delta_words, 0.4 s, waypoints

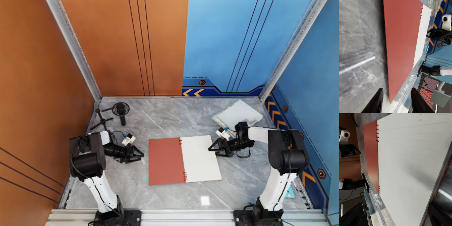R 236 840 419, -84 55 -5, 54 83 11, 93. L -156 834 387, 85 53 2, 53 -85 5, 41. Camera 890, 0 77 63, 100 0 0

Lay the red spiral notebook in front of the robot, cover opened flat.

R left 19 up 15 near 3 tipnear 4 cw 1 tipleft 7 open 1 L right 5 down 26 near 3 tipaway 2 ccw 2 tipright 1 close 1
